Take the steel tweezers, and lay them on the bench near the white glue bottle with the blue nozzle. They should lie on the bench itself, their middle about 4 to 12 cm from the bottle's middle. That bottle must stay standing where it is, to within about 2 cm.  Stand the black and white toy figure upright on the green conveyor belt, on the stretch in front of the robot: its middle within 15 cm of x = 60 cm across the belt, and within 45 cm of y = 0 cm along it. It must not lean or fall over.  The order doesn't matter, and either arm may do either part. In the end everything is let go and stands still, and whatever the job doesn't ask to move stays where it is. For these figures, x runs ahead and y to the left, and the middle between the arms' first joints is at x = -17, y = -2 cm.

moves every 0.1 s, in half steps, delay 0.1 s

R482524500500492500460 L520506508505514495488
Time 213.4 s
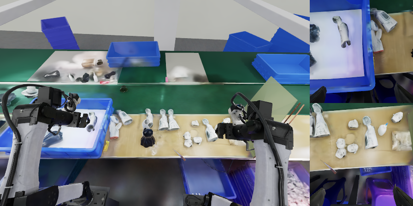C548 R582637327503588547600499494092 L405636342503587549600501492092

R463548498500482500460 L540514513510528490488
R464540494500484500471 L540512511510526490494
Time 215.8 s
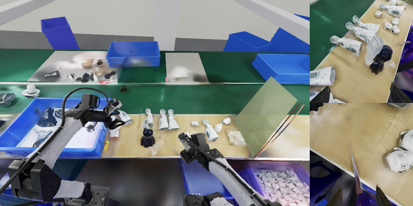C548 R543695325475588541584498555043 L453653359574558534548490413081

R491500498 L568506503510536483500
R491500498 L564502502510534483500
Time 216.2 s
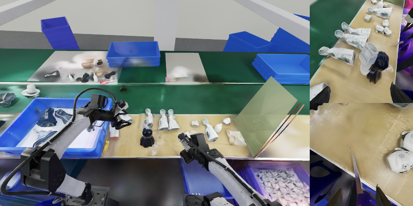C548 R542695325475588541584498555043 L463657361581553524534491406080

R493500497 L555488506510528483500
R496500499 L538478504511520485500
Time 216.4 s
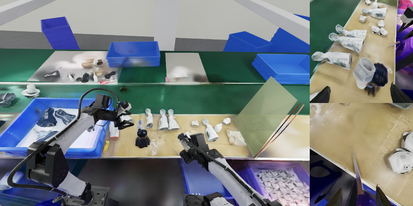C548 R542695325474588541583499556043 L467659361584551519527490404081

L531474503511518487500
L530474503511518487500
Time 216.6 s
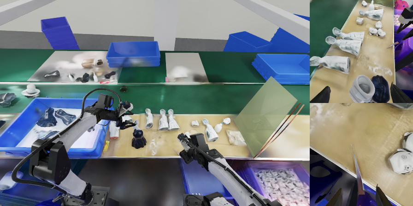C548 R541695325474587541583499556043 L469660362585549517524491403080

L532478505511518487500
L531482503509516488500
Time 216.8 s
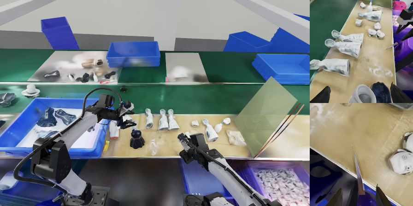C548 R541695325473587541583499556043 L470660362586548515521492403080

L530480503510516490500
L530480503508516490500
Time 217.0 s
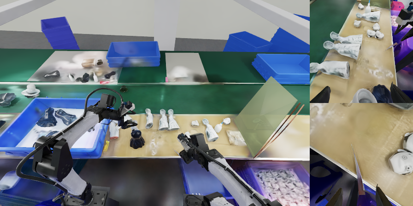C548 R541695325473587541583499556043 L472660362587547513519493402081

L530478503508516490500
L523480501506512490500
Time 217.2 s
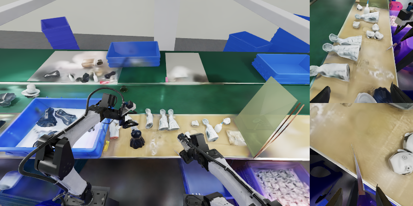C548 R541695325473587541583499556043 L474660363588546512517494402080

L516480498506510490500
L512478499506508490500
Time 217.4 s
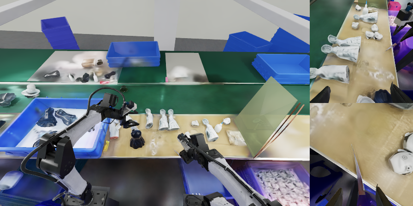C548 R541695325473587541583499556043 L474660363588546511515494401080

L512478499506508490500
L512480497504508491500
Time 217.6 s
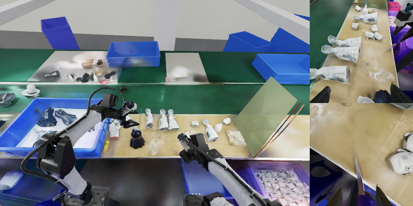C548 R541695325473587540583499556043 L475660363588546511515495401080

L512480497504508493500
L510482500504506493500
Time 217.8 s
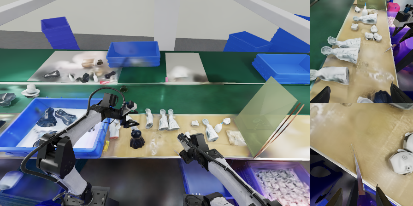C548 R541695325473587540583499556043 L475660363589545510514495401080

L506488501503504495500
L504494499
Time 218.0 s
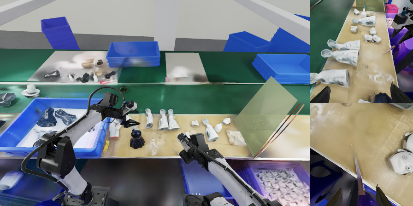C548 R541695325473587540583499556043 L476658363590543509512496401080

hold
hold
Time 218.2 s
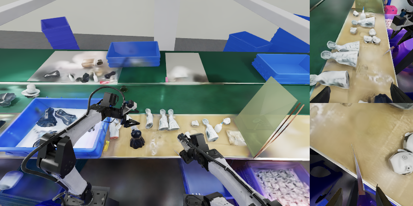C548 R541695325473587540583499556043 L476658363590542509511496401080

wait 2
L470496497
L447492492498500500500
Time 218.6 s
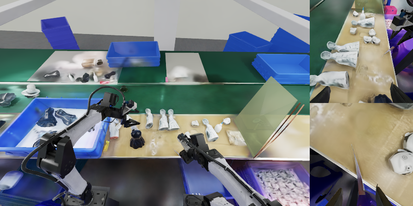C548 R541695325473587540583499556043 L476658363590542508511496401080

L449490493
L447484500506500499500
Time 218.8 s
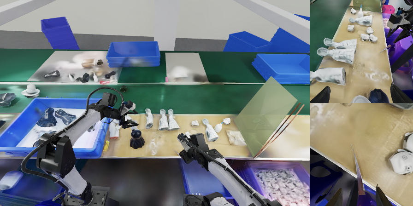C548 R541695325473587540583499556043 L473658361590543506511492401080

L454484494
L454488494
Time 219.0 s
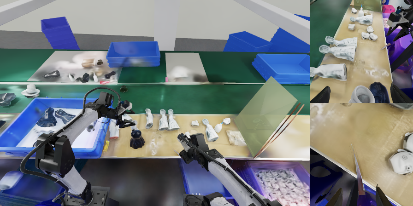C548 R541695325473587540583499556043 L469658361590543506511491401080

L458488495505500497500
L470488497505500497500
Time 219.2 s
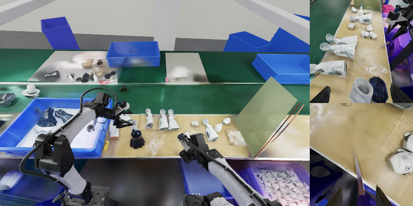C548 R541695325473587540583499556043 L466658361590543506511491401080

L475490498
L476494495
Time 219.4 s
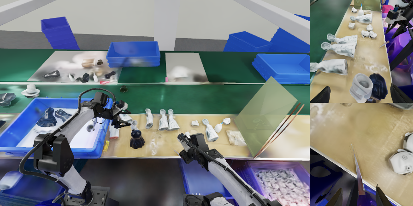C548 R541695325473587540583499556043 L464657361590543506511492401080

L474496496
L474496496
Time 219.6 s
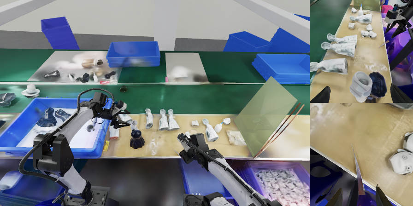C548 R541695325473587540583499556043 L462657360590542506510492401080

L474496496
L477496497
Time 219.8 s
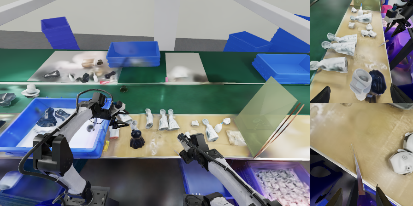C548 R541695325473587540583499556043 L461658360590542506510492401080

L481496498
L487496499
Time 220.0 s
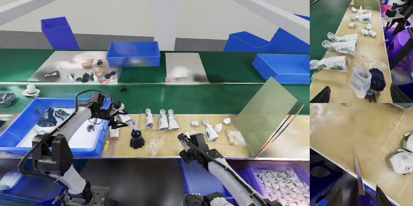C548 R541695325473587540583499556043 L460657360590542506510493401080

L489498498
L491498498
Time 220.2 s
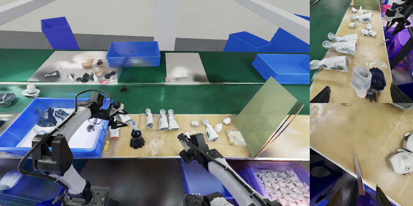C548 R541695325473587540583499556043 L459657360590542506510494401080

L491498498
L491498498
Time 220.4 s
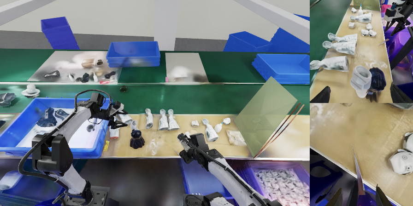C548 R541695325473587540583499556043 L459657360591542506510494401080

L493498497
L496498499
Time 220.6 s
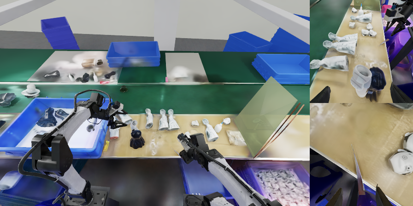C548 R541695325473587540583499556043 L459657360591542507510494401080

hold
hold
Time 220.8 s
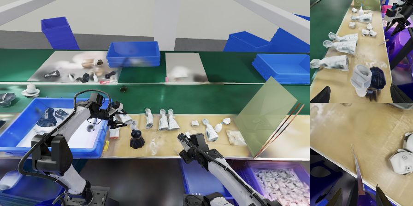C548 R541695325473587540583499556043 L458657360591542507511493401080

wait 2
R494528508500502500492 L518518498498500500500
R486554518500502500492 L535538500
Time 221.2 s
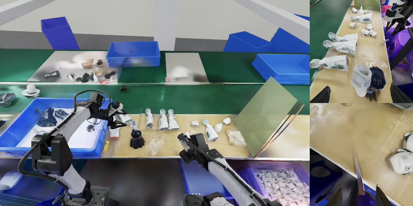C548 R541695326473587541583499556041 L458657360591542507511494401080

R489552507 L532538495492500500500
R492552500493504497500 L542548486484500502500
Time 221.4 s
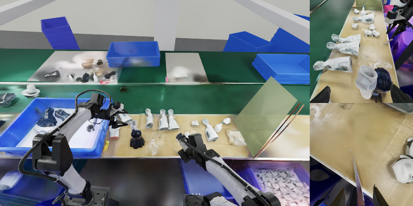C548 R540700327472587542582499557036 L460659362591541508510497401080

R492548508 L548558493488498503500
R495554505 L549564491484498504500
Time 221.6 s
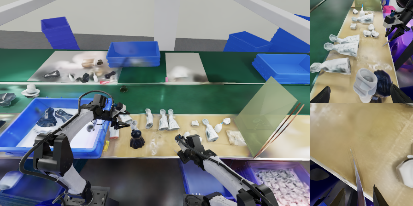C548 R538704328472587542582499557036 L463661362592539508510498400080

R501556496496504499500 L540564489481496506500
R503534495 L523550495483494506500
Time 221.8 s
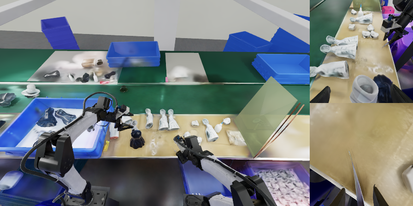C548 R538708329473587541583499556036 L467664361592539507508498400080

R503516495 L512544497483494508500
R501506498 L505536497485494508500
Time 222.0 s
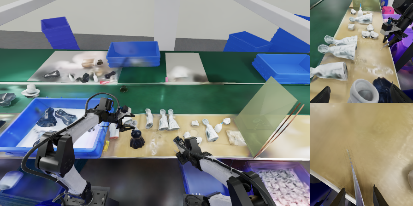C548 R538711328473587542583499556036 L469666361592539507509496400080

R503506497 L504534499489496507500
R503506497 L505532497491496506500
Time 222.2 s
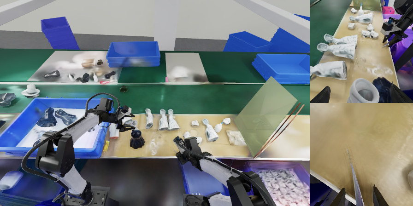C548 R538711329472587542583499556036 L469666361592539507510495401080

R503506497 L505530497491498506500
R503506497 L503526497491498506500
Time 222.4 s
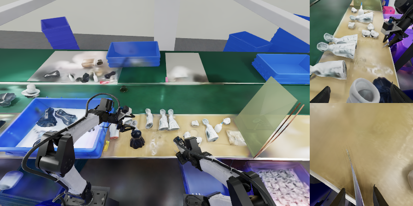C548 R538711329472587542583500556036 L469668361591540507510494401080

R503504497 L502516500495498503500
R501504496498500499464 L500508498499498502460
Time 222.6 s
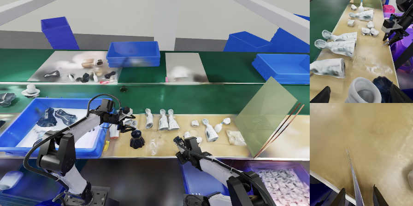C548 R538711329472587542583500555036 L470670361591541506511492401080

R501504496498500499464 L500502498498500500460
R506504499499502496488 L500498500502500500460
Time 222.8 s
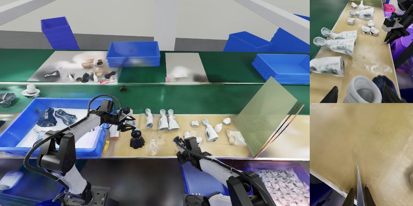C548 R537711328471586541583501556012 L469671360590542506512490401052

R506504499499502496490 L500496502502500500460
R506504499499502496490 L500496502502500500460
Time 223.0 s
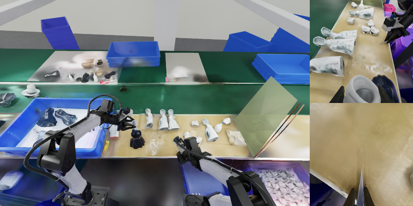C548 R537711328471586541583501556010 L469671360590542506512490401042

R506504499499500496490 L500496502502500500460
R506504499 L500496500502500500460
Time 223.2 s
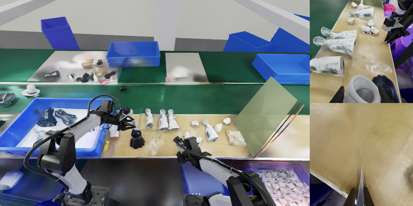C548 R537711328471586541583501556010 L469671360590542506512490401042

R506504499 L500496502
R506504499
R506492499 L500490500
R506480499 L500484500
R504454501 L500454500
R501432506 L500424502
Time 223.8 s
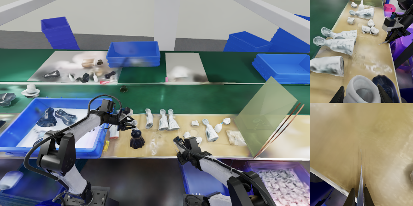C548 R538711327473588539583501555010 L469671360590543506512489401042

R496402517511500502490 L501382506506502499490
R489376533515500505490 L504346507513502493490
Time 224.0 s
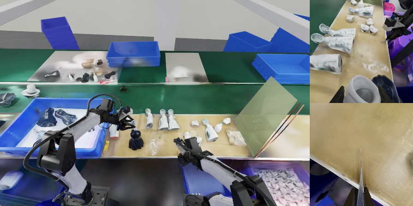C548 R540709323476591533584502555010 L469668360589545505513485402042

R483388543523498509490 L506374507517504492490
R483418541523498509490 L504414501517504492490
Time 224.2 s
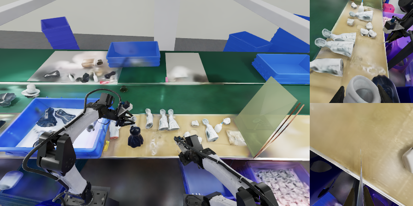C548 R540703324477591534584501555010 L469659361589546505513485402042

R487450525516498507490 L503448493511504493490
R488458521514498507490 L502456491511504493490
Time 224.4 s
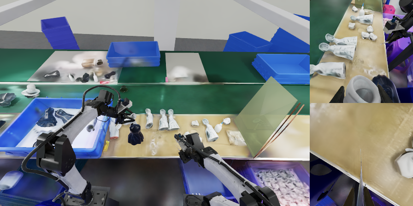C548 R540700325476590536584500554010 L469656362589545506513487402042

R487456524514498507490 L503456493511504493490
R487458524514498507490 L503456493511504493490
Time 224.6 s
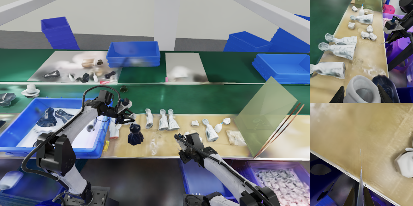C548 R540700325476590536584500554010 L469656362589545506513486402042

R488462521512498506490 L503458493511502493490
R491474512507498504490 L503466493508502492490
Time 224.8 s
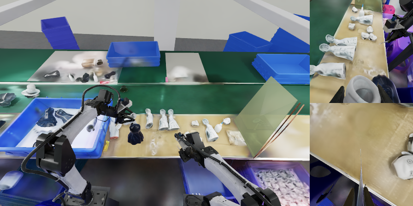C548 R539697327476589539584499554010 L469654362589545506513488402042

R493488504 L503478493504502493490
R496496499 L503492497
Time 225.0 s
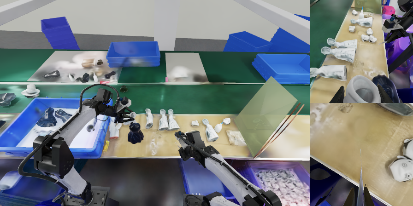C548 R539695328475588541584499554010 L469651361590543507512491401042

R496498499
R498500499
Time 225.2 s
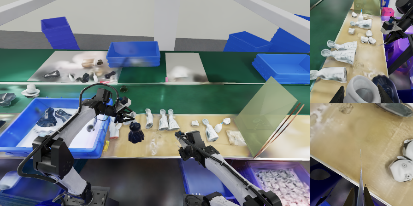C548 R539695328474588541584499555010 L470650361590542507511492401042

L500504500
L498506500
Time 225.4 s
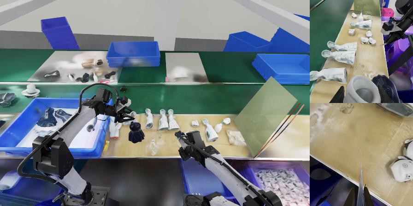C548 R538695328474588541584499555010 L470650361591542507511492401042

L498506500
L500506500
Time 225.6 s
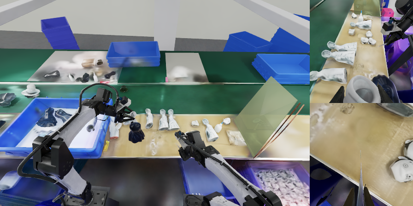C548 R538695328474587541584499555010 L470650361591541507511492401042

L500506500
L500506500
L498506500
